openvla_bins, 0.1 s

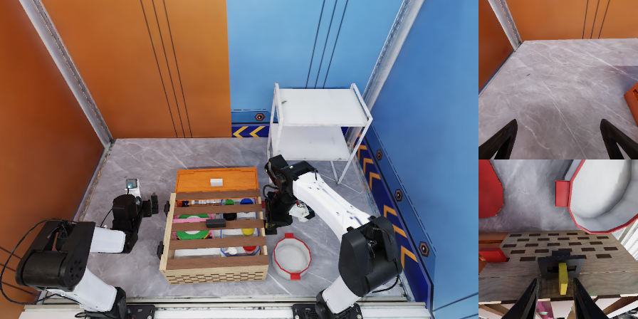R 98 197 818, -24 67 70, 3 73 -68, 40. L -369 137 955, -16 -41 90, 99 -5 15, 97. Camera 891, -1 -65 -76

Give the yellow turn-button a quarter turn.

128 130 128 127 128 128 105 128 128 128 128 128 128 254
